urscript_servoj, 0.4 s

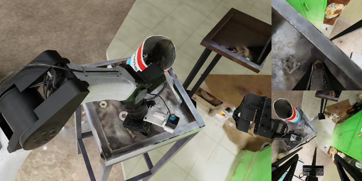R joints -12 76 97 -84 -7 -11, 272 -267 310, 48 2 -87, 1 -100 -2, 95. L joints -35 123 84 -37 24 62, 325 -86 14, -5 -46 -88, -98 17 -3, 26. Camera -3 -3 694, 56 -2 -83, 23 -96 18
servoj([-0.2047, 1.3197, 1.6973, -1.4603, -0.1178, -0.1853]) # right
rq_move(0) # right
servoj([-0.6163, 2.1436, 1.4700, -0.6462, 0.4241, 1.0761]) # left
rq_move(186) # left

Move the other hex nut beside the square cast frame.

servoj([-0.6205, 2.1274, 1.5236, -0.7036, 0.4169, 1.0734]) # left
rq_move(255) # left
